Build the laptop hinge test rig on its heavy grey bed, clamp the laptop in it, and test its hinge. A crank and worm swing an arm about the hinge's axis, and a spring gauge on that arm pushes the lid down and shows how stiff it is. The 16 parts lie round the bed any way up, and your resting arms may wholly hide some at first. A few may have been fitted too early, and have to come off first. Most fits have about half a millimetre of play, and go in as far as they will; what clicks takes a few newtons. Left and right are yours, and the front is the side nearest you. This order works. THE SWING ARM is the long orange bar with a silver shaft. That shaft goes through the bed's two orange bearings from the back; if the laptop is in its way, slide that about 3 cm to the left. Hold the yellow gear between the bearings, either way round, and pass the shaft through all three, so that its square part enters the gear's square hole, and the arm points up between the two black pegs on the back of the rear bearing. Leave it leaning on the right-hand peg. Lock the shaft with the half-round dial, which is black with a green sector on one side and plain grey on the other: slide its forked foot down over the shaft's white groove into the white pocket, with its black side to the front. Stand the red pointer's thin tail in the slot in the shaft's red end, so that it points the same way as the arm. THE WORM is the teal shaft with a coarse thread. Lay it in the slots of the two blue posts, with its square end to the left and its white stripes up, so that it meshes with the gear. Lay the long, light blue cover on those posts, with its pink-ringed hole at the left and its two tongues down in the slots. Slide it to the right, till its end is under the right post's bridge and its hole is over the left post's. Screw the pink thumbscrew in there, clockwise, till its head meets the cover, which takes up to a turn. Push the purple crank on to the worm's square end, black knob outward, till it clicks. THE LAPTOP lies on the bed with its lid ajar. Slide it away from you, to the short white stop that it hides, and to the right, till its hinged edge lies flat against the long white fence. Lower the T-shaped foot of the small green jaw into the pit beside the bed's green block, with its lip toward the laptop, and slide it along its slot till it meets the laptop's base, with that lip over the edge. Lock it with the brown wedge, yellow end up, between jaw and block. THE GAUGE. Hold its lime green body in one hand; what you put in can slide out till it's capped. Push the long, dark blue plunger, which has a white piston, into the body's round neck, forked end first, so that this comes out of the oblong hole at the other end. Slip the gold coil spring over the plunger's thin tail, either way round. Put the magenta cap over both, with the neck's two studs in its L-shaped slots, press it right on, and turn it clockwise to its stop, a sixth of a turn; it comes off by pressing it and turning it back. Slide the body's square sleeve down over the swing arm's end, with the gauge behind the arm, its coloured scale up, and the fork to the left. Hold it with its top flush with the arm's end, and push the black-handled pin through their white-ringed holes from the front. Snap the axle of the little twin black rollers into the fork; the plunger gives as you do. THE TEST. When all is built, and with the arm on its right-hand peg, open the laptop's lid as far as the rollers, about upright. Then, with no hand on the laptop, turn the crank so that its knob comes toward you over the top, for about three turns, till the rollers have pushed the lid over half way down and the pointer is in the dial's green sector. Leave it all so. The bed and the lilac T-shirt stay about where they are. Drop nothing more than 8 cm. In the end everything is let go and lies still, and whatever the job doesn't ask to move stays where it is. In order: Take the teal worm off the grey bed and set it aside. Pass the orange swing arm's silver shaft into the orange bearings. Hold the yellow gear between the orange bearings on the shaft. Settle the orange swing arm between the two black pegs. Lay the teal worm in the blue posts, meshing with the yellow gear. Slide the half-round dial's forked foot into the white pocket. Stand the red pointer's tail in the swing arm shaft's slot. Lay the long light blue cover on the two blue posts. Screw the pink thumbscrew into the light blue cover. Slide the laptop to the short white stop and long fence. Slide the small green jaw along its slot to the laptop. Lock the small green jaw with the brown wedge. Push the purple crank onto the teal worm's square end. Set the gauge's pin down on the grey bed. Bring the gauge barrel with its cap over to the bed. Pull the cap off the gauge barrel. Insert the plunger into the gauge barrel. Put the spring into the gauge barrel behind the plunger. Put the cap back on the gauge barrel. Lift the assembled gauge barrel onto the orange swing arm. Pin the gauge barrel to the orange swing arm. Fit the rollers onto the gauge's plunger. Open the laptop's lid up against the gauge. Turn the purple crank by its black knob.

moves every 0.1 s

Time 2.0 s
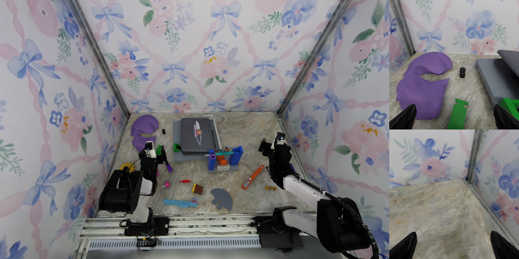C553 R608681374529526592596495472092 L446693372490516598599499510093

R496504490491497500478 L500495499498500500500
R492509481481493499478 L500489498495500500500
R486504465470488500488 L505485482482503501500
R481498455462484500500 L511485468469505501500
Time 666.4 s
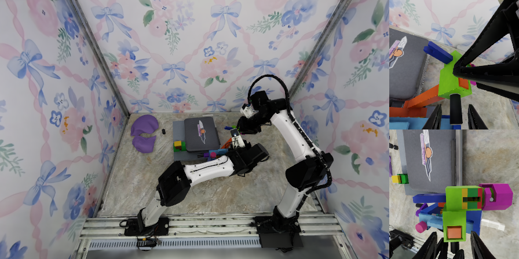C553 R558663375461590521592538509042 L557668366506539592592463509032

L499503499
L499502500
hold
hold
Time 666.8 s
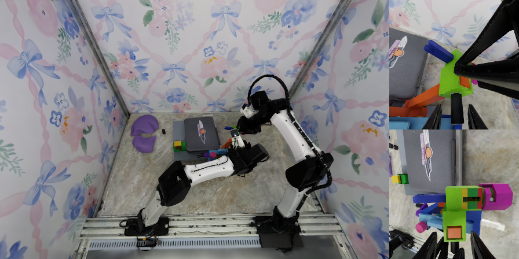C553 R558663375461590521592538509042 L557668366506539592593464509032

hold
hold
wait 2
R501494500500500501500 L499498497
R502488500500500503500 L499497494
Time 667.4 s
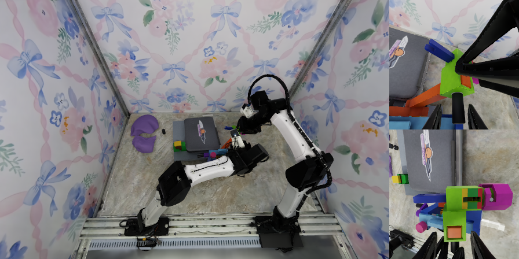C553 R558662375461589522592538510042 L556669366506539592593464510032

R513489503503502513500 L498496492
R524495505504502523500 L497494491
R534505503504504526500 L498492488
R532503504508503526500 L497488487
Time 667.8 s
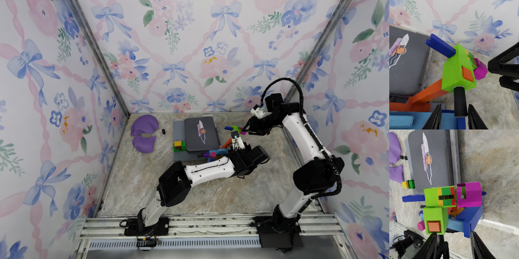C553 R570664376449582526585553501042 L557670364506541591594466509032

R518499504510500522500 L495486487
R509497503510498517500 L492484489501498498500
R499493503509496512500 L487482493501498498500
R495493502506496508500 L483480496502498498500
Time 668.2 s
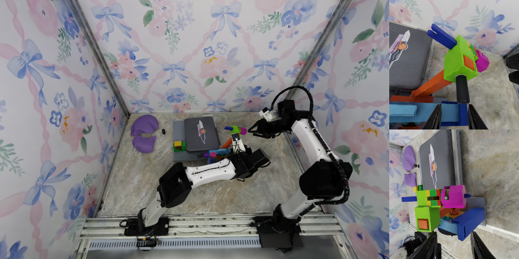C553 R575665377438572531576565502042 L556672361505543590595469509032

R494493501505497505500 L480479499502498497513
R496495500503498504500 L480477501502498497513
R497496498502498503500 L483477502502499496508
R497497498502498503500 L484478504501499497500
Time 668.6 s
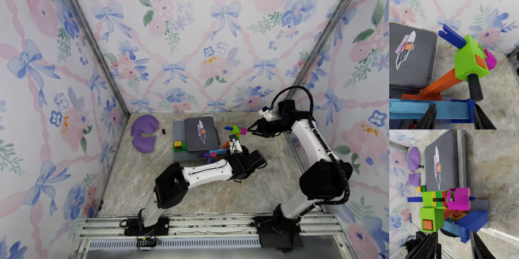C553 R574664377436570532575566505042 L552672360504544590595471510045

R498498498 L483481506501499497500
R499498498 L485482506501500497500
R499499500 L481485507500501498500
L480485511500501498500
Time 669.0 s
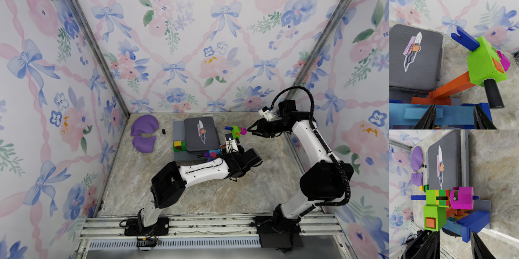C553 R573663377434568532573568506042 L547674362501546589596475511045

L467490519498502500500
L456495527496503501500
L445500533495503503500
L443501536495503503500
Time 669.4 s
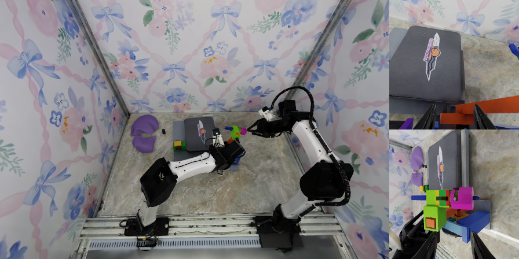C553 R573663377434568532573568506042 L530680371496553585598484515045

L445502535495504502500
L447504535495505502500
L446505536495505501500
L446505538496505501500
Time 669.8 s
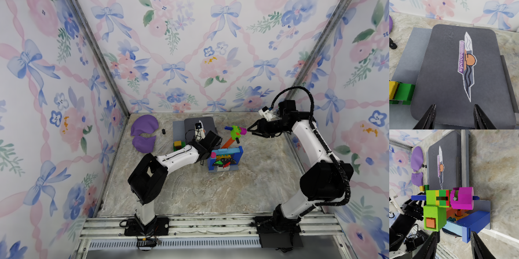C553 R573663377434568532573568506042 L507689382489562578598494518045

L446505538497505500500
L447504539498506500500
L447504540499506499500
L448505541499506499500
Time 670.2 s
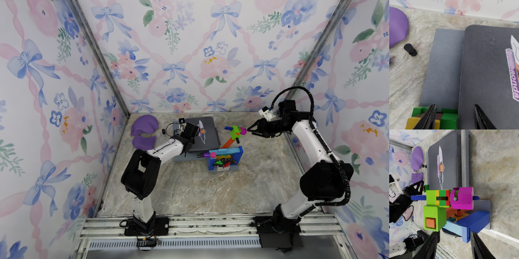C553 R573663377434568532573568506042 L484695393486568572598498521045

L450510541499507500500
L452517541499507501500
L455516541500508500500
L457508543502508499500
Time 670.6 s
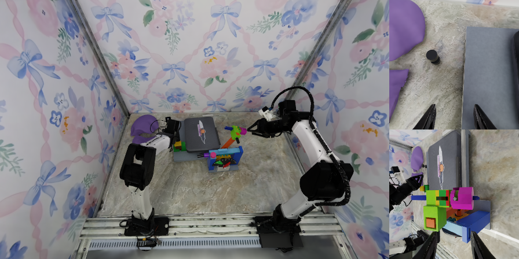C553 R573663377434568532573568506042 L462706401484574565598503520045

L464499542505507498500
L470494540507507498500
L481492532507506499500
L488491526507506499500
